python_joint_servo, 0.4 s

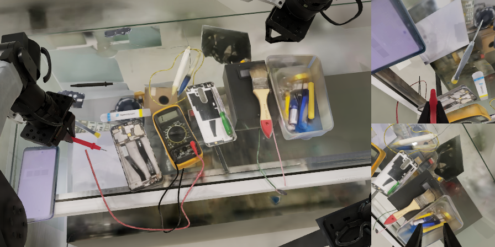R joints 11 101 100 -73 -4 -30, 376 -224 214, 26 13 -96, 65 -76 7, 28. L joints -10 119 96 -72 9 -59, 370 221 79, -11 -14 -98, 76 -65 1, 9. Camera 20 93 740, 40 -15 -90, -35 -94 0
right.servo_j([0.191, 1.762, 1.743, -1.267, -0.078, -0.521])
right.gripper.move(0.028)
left.servo_j([-0.167, 2.084, 1.683, -1.250, 0.162, -1.024])
left.gripper.move(0.009)

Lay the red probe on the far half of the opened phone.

left.servo_j([-0.282, 2.238, 2.007, -1.443, 0.158, -1.025])
left.gripper.move(0.004)
